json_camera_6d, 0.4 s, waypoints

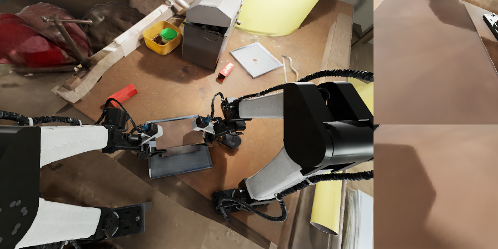R 26 55 553, -88 35 31, -17 -86 48, 49. L -91 78 525, 86 16 48, 16 82 -55, 49. Camera 552, 7 -44 -90
{"right": {"position": [0.026, 0.055, 0.553], "rotation": [-0.438, -0.372, -0.819, -0.168, -0.861, 0.480], "gripper": 0.049}, "left": {"position": [-0.091, 0.078, 0.525], "rotation": [0.480, -0.551, -0.682, 0.156, 0.819, -0.552], "gripper": 0.049}}

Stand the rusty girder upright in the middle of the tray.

{"right": {"position": [0.028, 0.087, 0.557], "rotation": [-0.465, -0.488, -0.738, -0.178, -0.765, 0.618], "gripper": 0.051}, "left": {"position": [-0.097, 0.101, 0.540], "rotation": [0.526, -0.601, -0.602, 0.174, 0.769, -0.615], "gripper": 0.051}}
